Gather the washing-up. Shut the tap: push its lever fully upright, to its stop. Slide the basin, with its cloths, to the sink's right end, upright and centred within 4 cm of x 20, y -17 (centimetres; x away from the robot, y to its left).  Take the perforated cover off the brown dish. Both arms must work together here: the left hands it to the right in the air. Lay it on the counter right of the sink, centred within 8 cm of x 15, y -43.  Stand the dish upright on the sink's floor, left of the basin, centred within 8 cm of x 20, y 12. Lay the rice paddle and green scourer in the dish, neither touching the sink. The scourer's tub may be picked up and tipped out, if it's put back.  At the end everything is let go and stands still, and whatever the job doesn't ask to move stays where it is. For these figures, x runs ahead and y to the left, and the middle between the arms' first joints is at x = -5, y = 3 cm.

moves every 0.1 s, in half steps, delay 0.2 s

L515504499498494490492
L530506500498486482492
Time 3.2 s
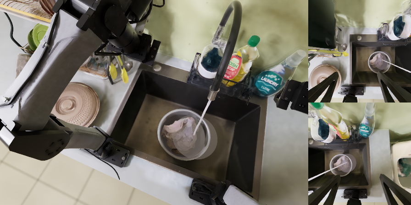C564 R594598298518588543592500462092 L488597340517589543594499465092

L556512501495474463480
L579512501496464446484
L592510503493458434476
L598500505497452427483
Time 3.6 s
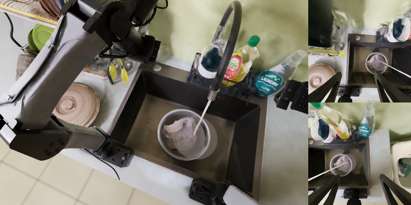C564 R594598298518588543592500462092 L495603340522588541596487477066

L603488508497450422476
L606486511499448420484
L610484516499448420477
L612484521498446418484
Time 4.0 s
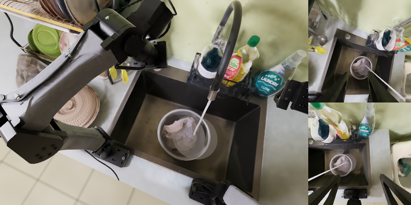C564 R594598298518588543592500462092 L507608339536583544592462496038

L619482529498446418479
L625482540498444418486
L637490557497448422484
L649504570498452429491
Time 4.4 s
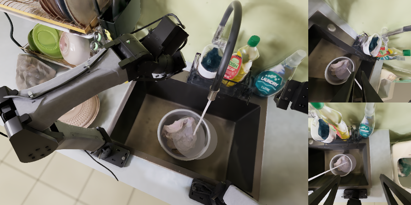C564 R594598298518588543592500462092 L524612338551570549574435517009

L648512580497460439500
L642508583499468445500
L623492577502474453500
L612468570508480457500
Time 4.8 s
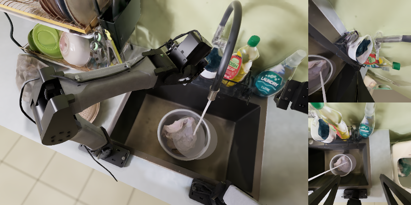C564 R594598298518588543592500462092 L545623347556562555553422534000

L587448554512486462500
L566450540510490469500
L539458526509492478500
L526462518507492485500
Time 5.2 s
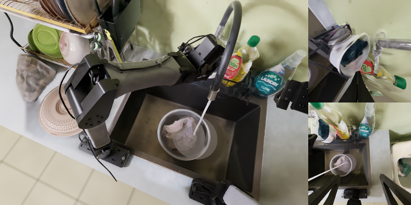C564 R594598298518588543592500462092 L558624355560555558540416537000

L518466515509494488500
L517468513507494489500
L516472514507496491500
L515474512507496491500
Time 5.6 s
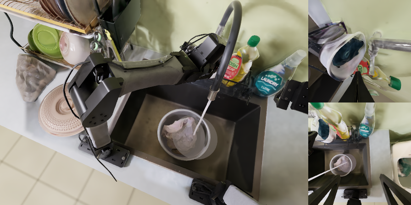C564 R594598298518588543592500462092 L560623356561552559536415537000

L512476510506496494500
L508484505504498494500
L504492505
hold
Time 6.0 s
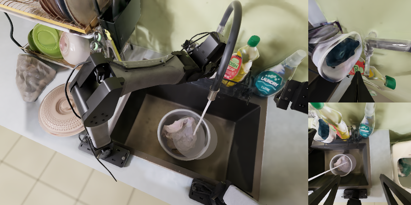C564 R594598298518588543592500462092 L562620357562548562533412535000

hold
L498506501
L498506501
L498506501
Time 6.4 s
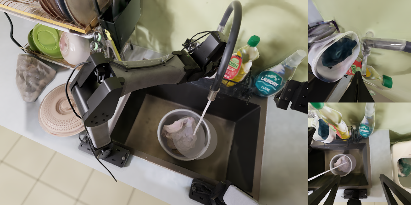C564 R594598298518588543592500462092 L562620357562548562533412535000

L498504501
L497504499
L499504498
L499504498
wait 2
L499504498
hold
L499504498
L497504499
L497504499
L507510508
L514518516
L524520525
L531512532503500497500
L524474525509500490500
L515444518514502484500
L509426512517502481500
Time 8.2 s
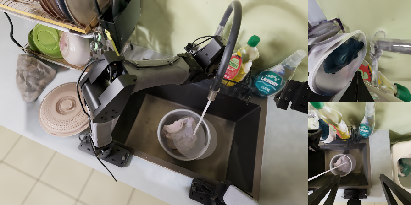C564 R594598298518588543592500462092 L565627359561551561535414537000

L504418511518502481500
L502414512519502482500
L498410513521500482500
L498408518521500482500
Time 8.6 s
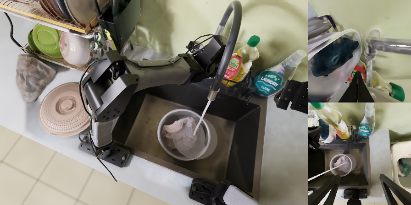C564 R594598298518588543592500462092 L567623360564545563530411533000

L498400524522500479500
L501394532525500476500
L505392538527500473500
L509396543527500473500
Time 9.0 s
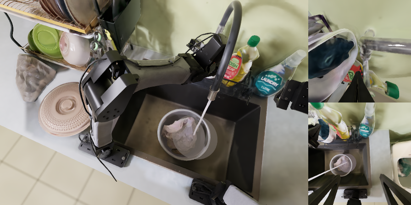C564 R594598298518588543592500462092 L567620363565540565527408529000

L514402544527502473500
L515414535523502477500
L517422536522502477500
L519430534522502479500
